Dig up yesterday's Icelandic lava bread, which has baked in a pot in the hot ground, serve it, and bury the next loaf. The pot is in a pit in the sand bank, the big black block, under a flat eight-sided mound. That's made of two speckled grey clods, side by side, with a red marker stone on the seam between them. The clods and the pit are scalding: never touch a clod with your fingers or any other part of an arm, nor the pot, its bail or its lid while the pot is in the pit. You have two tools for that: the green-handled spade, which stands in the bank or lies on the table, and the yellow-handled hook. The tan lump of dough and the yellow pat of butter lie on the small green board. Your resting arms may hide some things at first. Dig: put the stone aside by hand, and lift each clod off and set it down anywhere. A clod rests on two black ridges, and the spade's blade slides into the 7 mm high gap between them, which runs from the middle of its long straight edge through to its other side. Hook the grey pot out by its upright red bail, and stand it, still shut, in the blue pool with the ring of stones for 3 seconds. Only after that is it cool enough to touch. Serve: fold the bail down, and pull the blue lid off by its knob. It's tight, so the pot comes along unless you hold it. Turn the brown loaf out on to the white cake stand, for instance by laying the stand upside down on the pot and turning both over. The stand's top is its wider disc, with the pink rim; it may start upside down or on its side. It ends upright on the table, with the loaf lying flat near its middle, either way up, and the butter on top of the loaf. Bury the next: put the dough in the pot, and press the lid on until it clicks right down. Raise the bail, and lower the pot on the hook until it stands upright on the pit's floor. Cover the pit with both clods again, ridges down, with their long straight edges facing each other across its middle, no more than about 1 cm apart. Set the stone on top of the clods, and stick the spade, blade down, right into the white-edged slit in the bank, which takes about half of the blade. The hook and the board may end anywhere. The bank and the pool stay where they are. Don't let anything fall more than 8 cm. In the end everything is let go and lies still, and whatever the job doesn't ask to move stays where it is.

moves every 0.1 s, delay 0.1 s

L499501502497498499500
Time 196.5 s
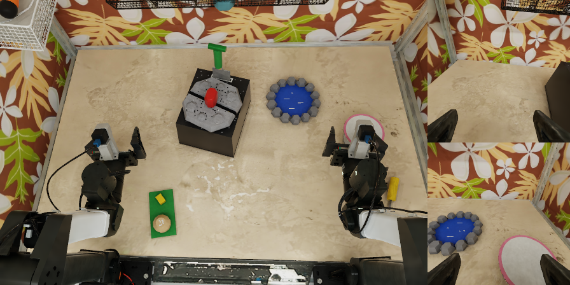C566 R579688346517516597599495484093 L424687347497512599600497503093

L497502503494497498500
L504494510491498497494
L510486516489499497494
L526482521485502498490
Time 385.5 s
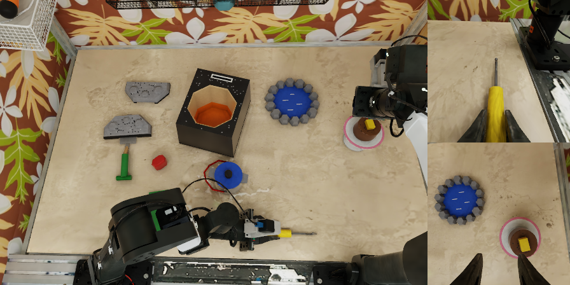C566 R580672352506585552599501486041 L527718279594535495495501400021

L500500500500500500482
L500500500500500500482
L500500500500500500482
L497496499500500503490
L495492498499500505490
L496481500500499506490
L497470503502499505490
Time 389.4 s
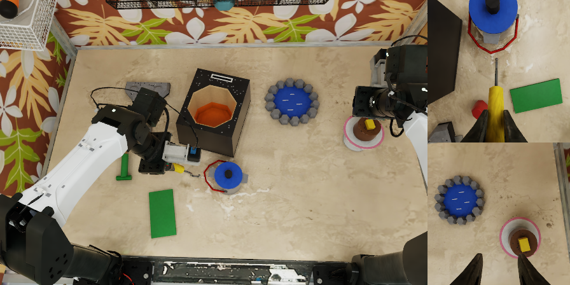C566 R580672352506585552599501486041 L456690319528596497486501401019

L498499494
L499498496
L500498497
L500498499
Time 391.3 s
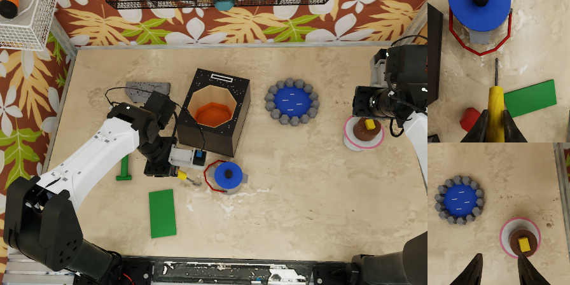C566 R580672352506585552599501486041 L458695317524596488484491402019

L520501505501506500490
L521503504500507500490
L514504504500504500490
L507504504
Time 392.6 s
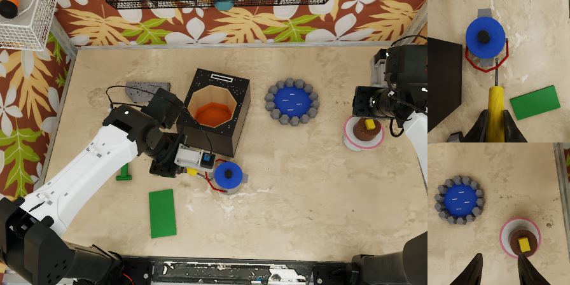C566 R580672352506585552599501486041 L466684316531595499473507404019

L514480502507505496490
L518480507507505496490
L521479510508505496490
L523482511507505496490
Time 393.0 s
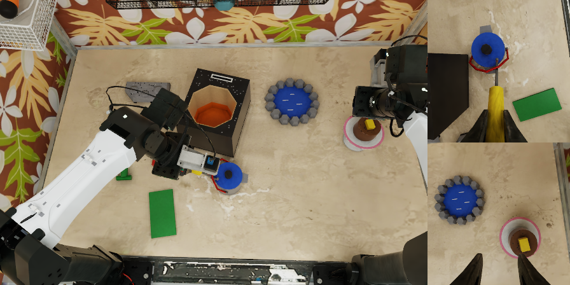C566 R580672352506585552599501486041 L471678315535594503469514406019

L523487512505505497490
L522492513504505498490
L522495512503504498490
L516498510502503498490
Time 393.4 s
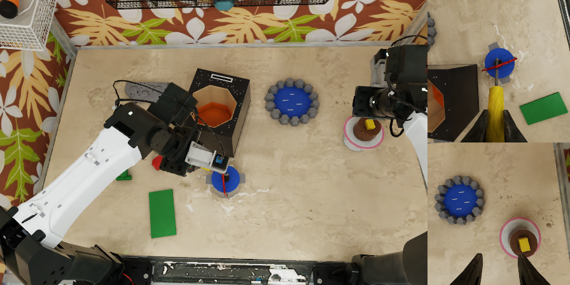C566 R580672352506585552599501486041 L477675316536593503464517408019

L511498510502502498490
L508498510
L507498509502501498490
L507498509503501498490
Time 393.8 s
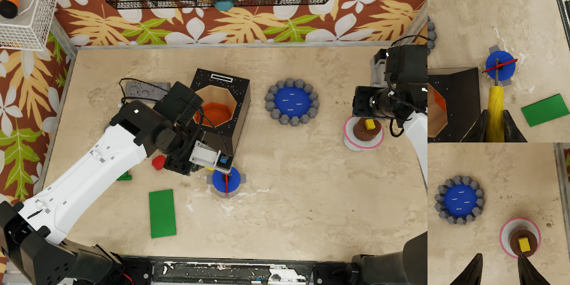C566 R580672352506585552599501486041 L478675316536593503463517409019

L507498509503501498490
L507498509502501498490
L506498508502501498490
L505498506
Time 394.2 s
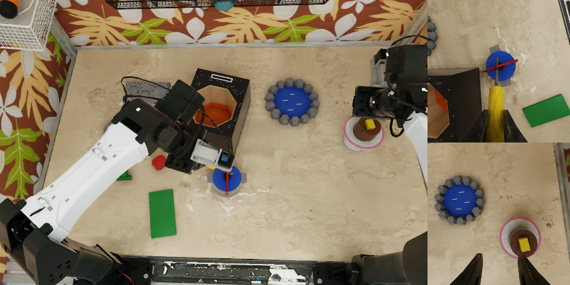C566 R580672352506585552599501486041 L479675318537593503463518409019

L503498502
L502498501
hold
hold
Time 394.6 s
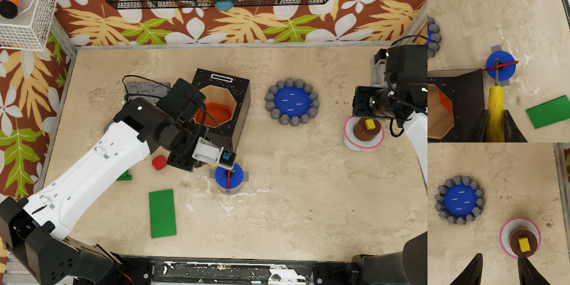C566 R580672352506585552599501486041 L480674319537593504463519409019

hold
hold
hold
hold
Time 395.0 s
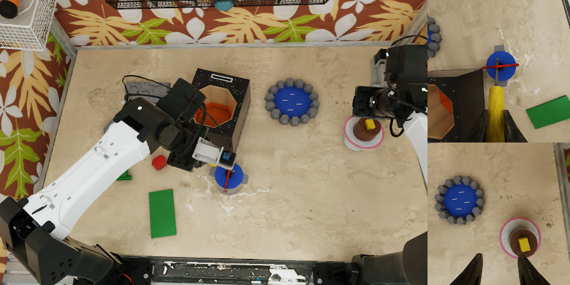C566 R580672352506585552599501486041 L480674319537593504463519409019

hold
hold
hold
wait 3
L499495499502500499490
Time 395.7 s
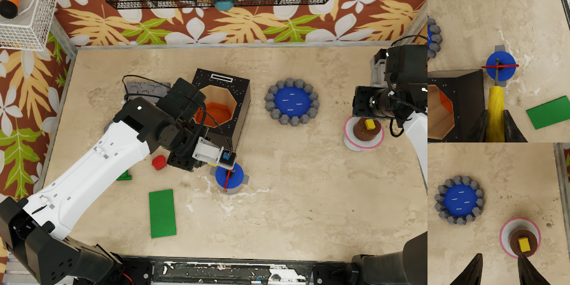C566 R580672352506585552599501486041 L480674319538592504463519409019

L499490499503500498490
L498478498507499496490
L496465496510499493490
L495453495513499491490
L494448494515500489490
L493450493514499490490
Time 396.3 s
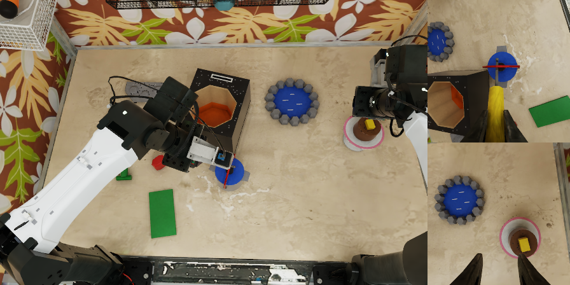C566 R580672352506585552599501486041 L479663318545588514465532412019

L492455491512499491490
L492456493512498493490
L490456495512497493490
L488462493505491497490
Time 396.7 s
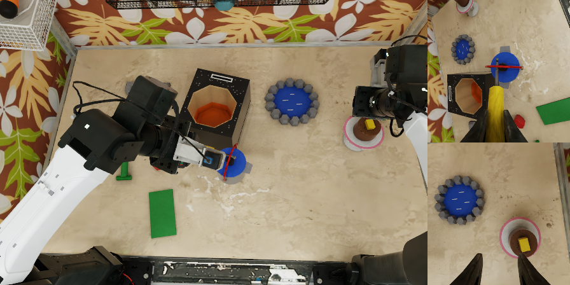C566 R580672352506585552599501486041 L478652316552582523468544416019

L485468490498484501490
L487476494493475503490
L488484499490468503490
L490496506488466503490
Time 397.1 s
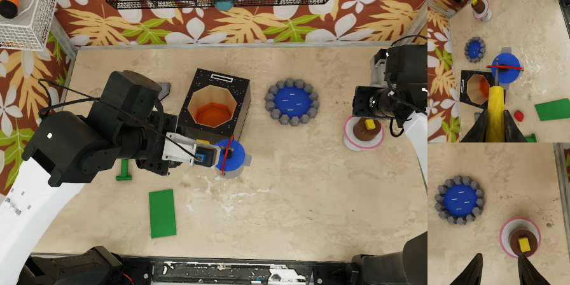C566 R580672352506585552599501486041 L476637312552580530482545413019

L491501511488465503490
L492502514489466501490
L493500516490466500490
L493500519491467498490
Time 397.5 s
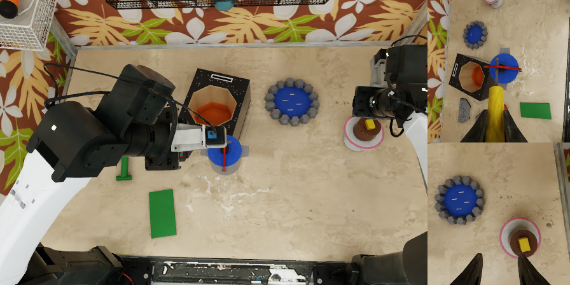C566 R580672352506585552599501486041 L476637313544584532503534406019

L495500522491468497490
L494502527491468497490
L494502531492468496490
L492504538492468496490
